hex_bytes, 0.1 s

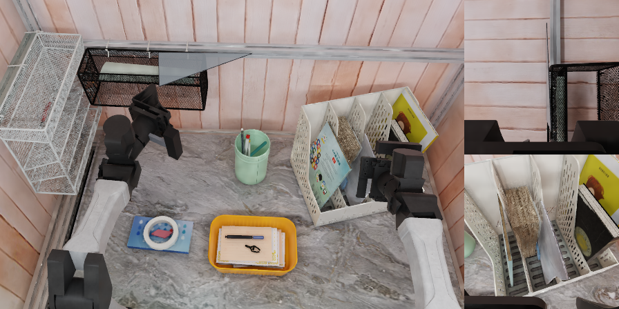R 361 895 519, 6 65 76, 100 0 -8, 74. L -198 743 706, 46 -5 89, 1 100 5, 25. Camera 1134, 0 82 57, 100 0 0

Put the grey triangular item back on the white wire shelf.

8008008008008008000008007F7802800800800A81
